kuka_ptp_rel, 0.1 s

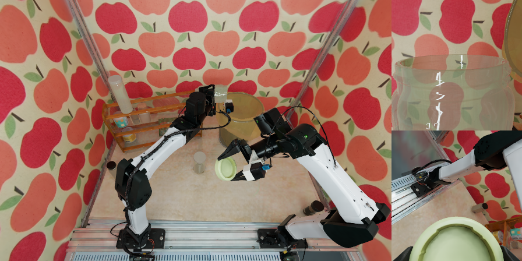R joints 35 79 101 -79 -59 -99, 132 -31 394, -26 86 -45, 56 51 65, 78. L joints -36 104 100 0 -11 81, 482 -3 407, 91 -42 -5, -10 -11 -99, 80. Camera -134 72 883, 65 0 -76, 0 -100 0

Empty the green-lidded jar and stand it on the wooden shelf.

R: GRIP(63.3)
L: PTP_REL {A1 1.18, A2 -2.79, A3 -2.90, A4 -1.35, A5 2.80, A6 -0.50}
L: GRIP(62.1)
